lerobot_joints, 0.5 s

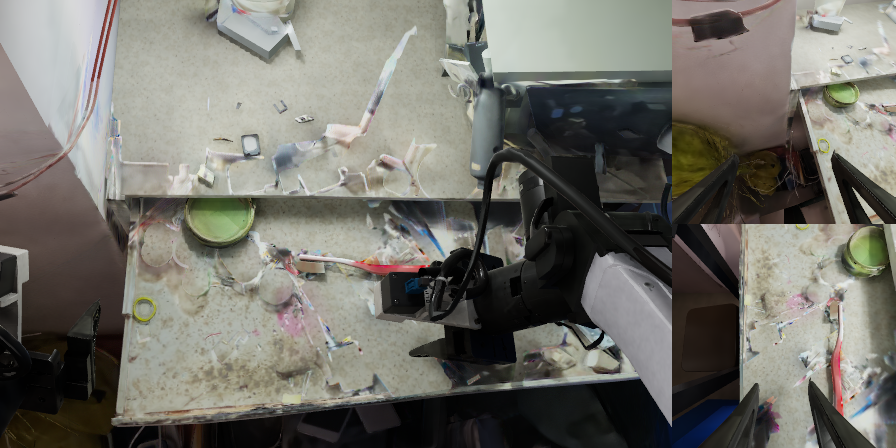R joints -2 99 60 -54 -34 -93, 281 -143 57, -2 57 -82, 100 1 -2, 47. L joints 3 56 18 1 11 8, 296 211 93, 80 -16 -58, -19 -98 0, 90. Camera 147 3 718, 34 -10 -93, -3 -100 9
{"right_j1.pos": -1.7, "right_j2.pos": 99.0, "right_j3.pos": 59.7, "right_j4.pos": -53.8, "right_j5.pos": -34.1, "right_j6.pos": -92.7, "right_grip.pos": 52, "left_j1.pos": 2.8, "left_j2.pos": 56.0, "left_j3.pos": 18.3, "left_j4.pos": 0.7, "left_j5.pos": 11.4, "left_j6.pos": 8.1, "left_grip.pos": 98}

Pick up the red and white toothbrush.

{"right_j1.pos": 0.4, "right_j2.pos": 99.7, "right_j3.pos": 64.0, "right_j4.pos": -48.6, "right_j5.pos": -33.6, "right_j6.pos": -77.4, "right_grip.pos": 50, "left_j1.pos": 2.8, "left_j2.pos": 56.0, "left_j3.pos": 18.3, "left_j4.pos": 0.7, "left_j5.pos": 11.4, "left_j6.pos": 8.1, "left_grip.pos": 100}
